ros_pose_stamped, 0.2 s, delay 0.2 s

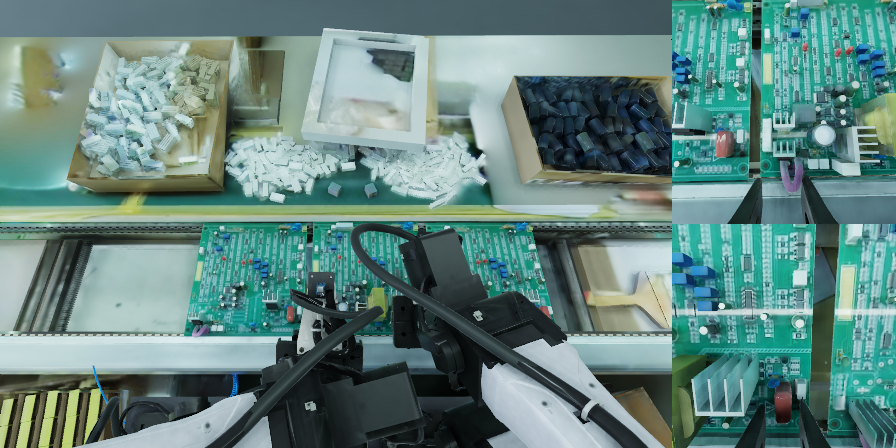R 162 -122 9, 27 0 -96, 1 -100 0, 20. L 136 19 32, 60 0 -80, -2 -100 -1, 24. Camera 51 -4 556, 43 0 -90, 0 -100 0
right_pose: {position: {x: 0.1616, y: -0.1225, z: 0.0090}, orientation: {x: -0.991, y: -0.003, z: -0.137, w: 0.001}}
right_gripper: {position: 0.0202}
left_pose: {position: {x: 0.1355, y: 0.0185, z: 0.0316}, orientation: {x: -0.948, y: 0.011, z: -0.318, w: 0.002}}
left_gripper: {position: 0.0235}

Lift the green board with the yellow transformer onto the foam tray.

right_pose: {position: {x: 0.1616, y: -0.1224, z: 0.0092}, orientation: {x: -0.991, y: -0.003, z: -0.137, w: 0.001}}
right_gripper: {position: 0.0189}
left_pose: {position: {x: 0.1392, y: 0.0171, z: 0.0275}, orientation: {x: -0.947, y: 0.008, z: -0.320, w: -0.003}}
left_gripper: {position: 0.0234}
